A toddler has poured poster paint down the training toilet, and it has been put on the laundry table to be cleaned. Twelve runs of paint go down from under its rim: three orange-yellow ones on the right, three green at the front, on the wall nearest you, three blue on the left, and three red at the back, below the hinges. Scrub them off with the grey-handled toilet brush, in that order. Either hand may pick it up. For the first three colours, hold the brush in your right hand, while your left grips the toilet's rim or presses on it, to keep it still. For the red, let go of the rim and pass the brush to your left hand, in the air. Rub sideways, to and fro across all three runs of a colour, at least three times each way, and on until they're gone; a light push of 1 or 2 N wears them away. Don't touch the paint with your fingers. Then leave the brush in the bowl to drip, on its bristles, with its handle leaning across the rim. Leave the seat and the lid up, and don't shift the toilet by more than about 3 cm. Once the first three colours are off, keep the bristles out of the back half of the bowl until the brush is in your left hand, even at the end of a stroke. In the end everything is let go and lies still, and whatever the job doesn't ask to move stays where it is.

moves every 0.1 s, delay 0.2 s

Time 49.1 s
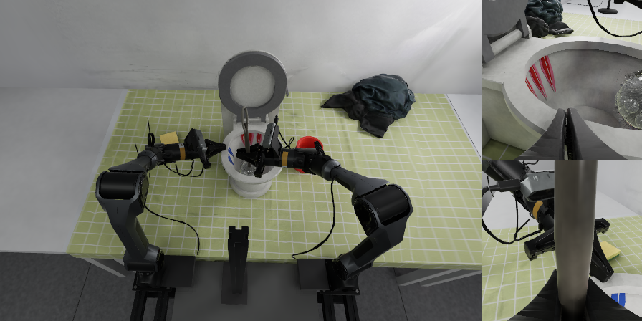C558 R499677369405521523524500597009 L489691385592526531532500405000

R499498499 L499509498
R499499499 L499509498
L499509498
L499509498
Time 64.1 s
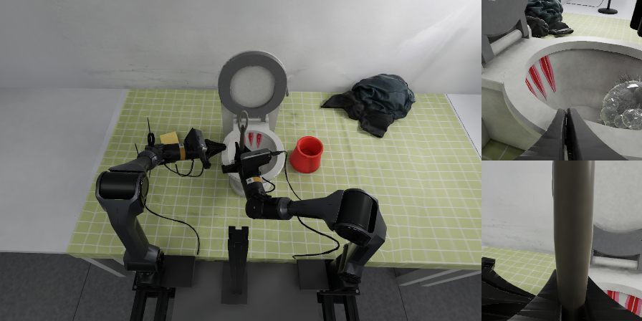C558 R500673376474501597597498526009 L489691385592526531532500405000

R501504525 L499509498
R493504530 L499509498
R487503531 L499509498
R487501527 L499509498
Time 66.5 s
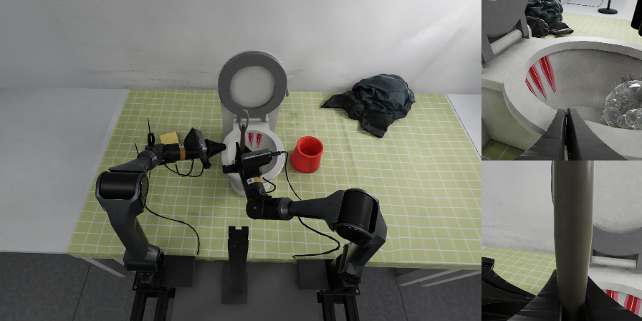C558 R501673376474501596596499526009 L489691385592526531532500405000

R501505496 L499509498
R501505496 L499509498
R501505496 L499509498
R500505497 L499509498
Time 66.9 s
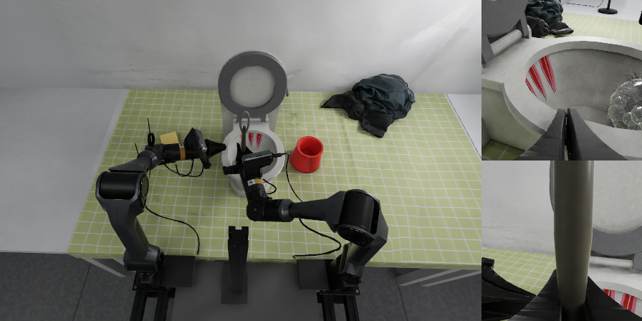C558 R501673375474501597597499526009 L489691385592526531532500405000

R499505498 L499509498
R499504498 L499509498
R498504498 L499509498
R498504499 L499509498
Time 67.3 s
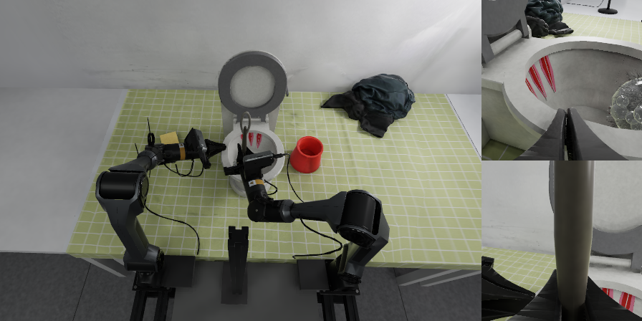C558 R502673374474501597597498526009 L489691385592526531532500405000

R498503499 L499509498
R498503499 L499509498
R498502499 L499509498
R499502499 L499509498
R499502499 L499509498
R499502499 L499509498
L499509498
L499509498
R503501505 L499509498
R507501511 L499509498
R506501518 L499509498
R503498524 L499509498
R498495527 L499509498
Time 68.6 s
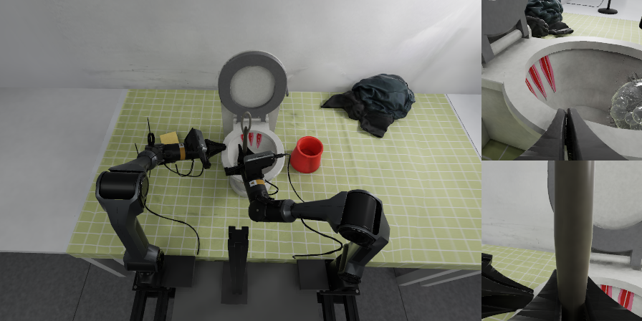C558 R502675375473503596596499527009 L489691385592526531532500405000

R493491530503502500492 L499509498
R489487534505503501492 L499509498
R486485537505503501492 L499509498
R490485537505502501492 L499509498
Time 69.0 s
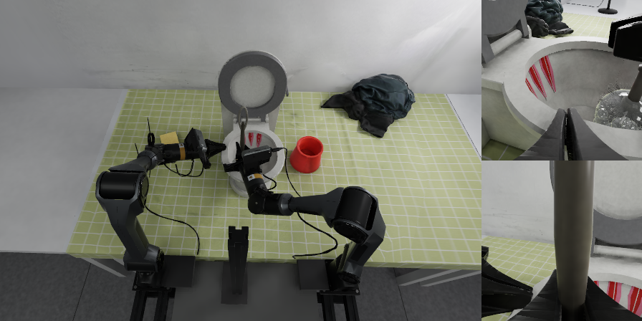C558 R500678381471507596596499529009 L489691385592526531532500405000

R494485534505501501492 L499509498
R502486532504500503492 L499509498
R509486531504500503492 L499509498
R505486518504501504492 L499509498
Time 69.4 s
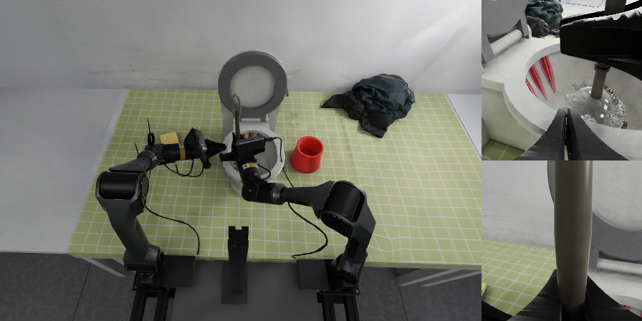C558 R497678391473507596596496527009 L489691385592526531532500405000

R501485505504502503492 L499509498
R499484493505503502492 L499509498
R497484484505503503492 L499509498
R499484479505502503492 L499509498
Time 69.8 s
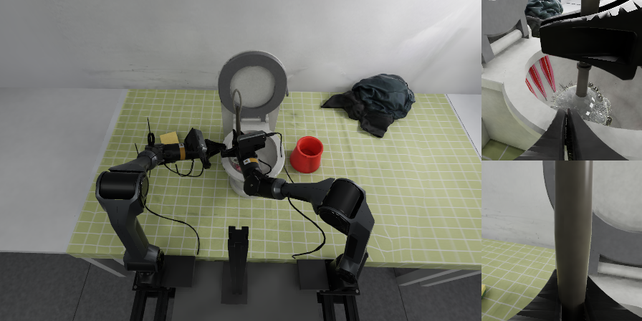C558 R497679393472508596596497529009 L489691385592526531532500405000

R501486476503501504492 L499509498
R502487477502500504492 L499509498
R503488479502501505492 L499509498
R505488481503501505492 L499509498
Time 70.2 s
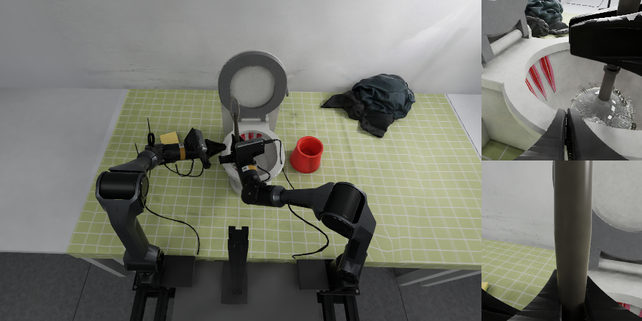C558 R497677386473506596596495527009 L489691385592526531532500405000

R505489482502501504492 L499509498
R507489484502501504492 L499509498
R508491485501500504492 L499509498
R507492488501500504492 L499509498
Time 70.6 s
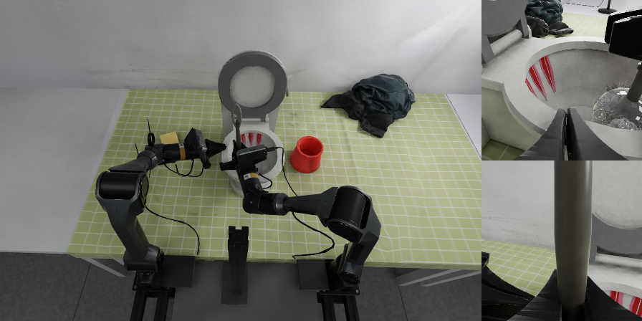C558 R499676379474504597596495526009 L489691385592526531532500405000

R506493491501500504492 L499509498
R504494495501500504492 L499509498
R502494497501500503492 L499509498
R500495498500500503492 L499509498
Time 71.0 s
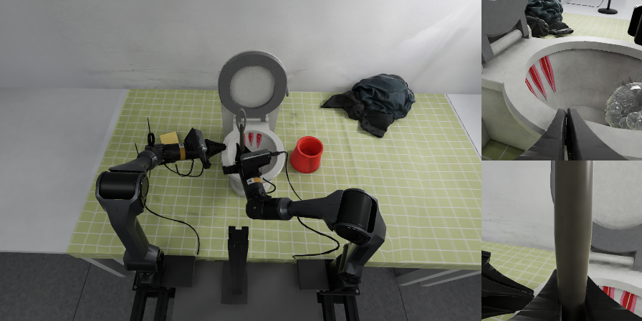C558 R501675376474503597597496526009 L489691385592526531532500405000

R500495499 L499509498
R499495499 L499509498
R499495499 L499509498
R499495499 L499509498
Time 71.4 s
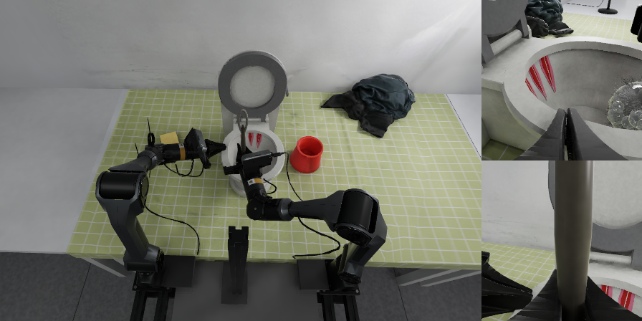C558 R502675376475503597597496525009 L489691385592526531532500405000

R499495499 L499509498
R491495507 L499509498
R484495516 L499509498
R483495524 L499509498
R486495528 L499509498
R495494512501499503492 L499509498
R502493496502499503492 L499509498
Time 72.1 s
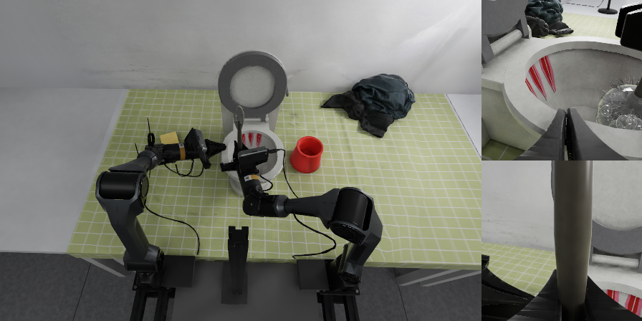C558 R498676381475504597597496525009 L489691385592526531532500405000

R507493488502499503492 L499509498
R509493484502499502492 L499509498
R500493494 L499509498
R492494506 L499509498
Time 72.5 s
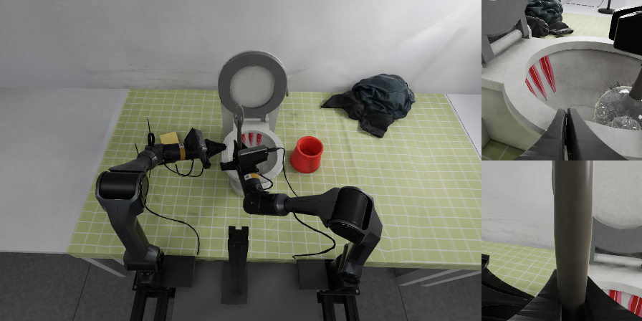C558 R500676378474504596596496526009 L489691385592526531532500405000

R489494517 L499509498
R489493525501501503492 L499509498
R496493512501500504492 L499509498
R503493497502500503492 L499509498
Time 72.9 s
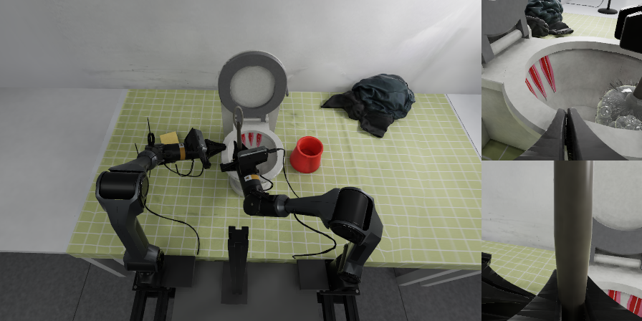C558 R498676380474504596596496526009 L489691385592526531532500405000

R507493488502500503492 L499509498
R510493484502500503492 L499509498
R501493494502500503492 L499509498
R493494506 L499509498
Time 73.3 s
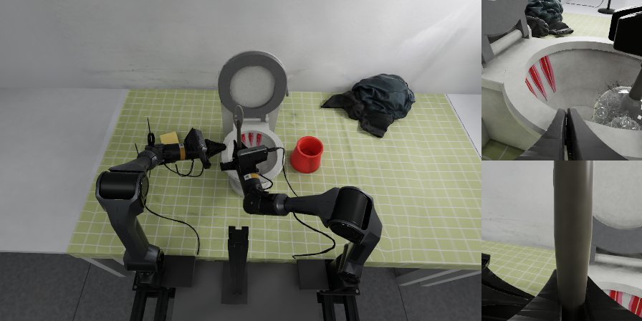C558 R499676378474504596596496527009 L489691385592526531532500405000

R490494517 L499509498
R489494525501500503492 L499509498
R496494512501500503492 L499509498
R503493497501500503492 L499509498
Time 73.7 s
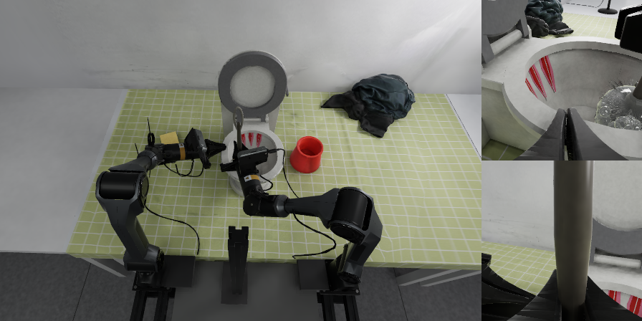C558 R498676380474504597596496526009 L489691385592526531532500405000

R507492488502500503492 L499509498
R510493484502500503492 L499509498
R514485490501500503492 L499509498
R518477496 L499509498
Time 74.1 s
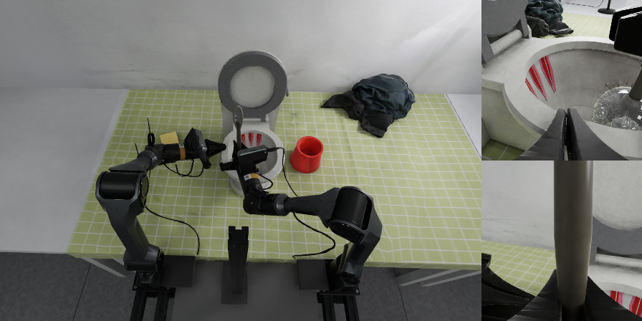C558 R499675378473503596596496527009 L489691385592526531532500405000

R523460498501497502492 L497498497
R528445499502495500492 L494486496
R529434499504492498492 L497465494500500501514
R530429501506491495492 L501444493503500499507
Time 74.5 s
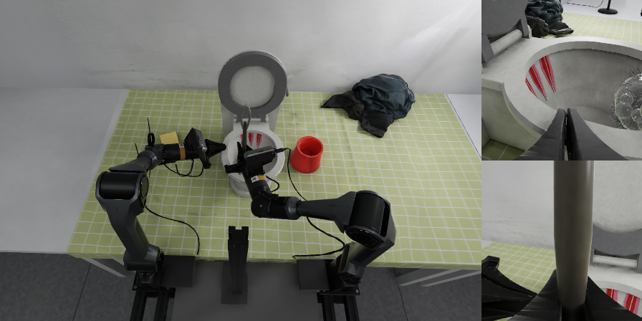C558 R502670374468506594595500532009 L489691384591526531532499405000

R526439502506493495492 L513423492507500494510
R523448504506496496492 L522410491510500491505
R519464508506500498492 L527408484510501489513
R517475510506504499492 L528406479510501487509
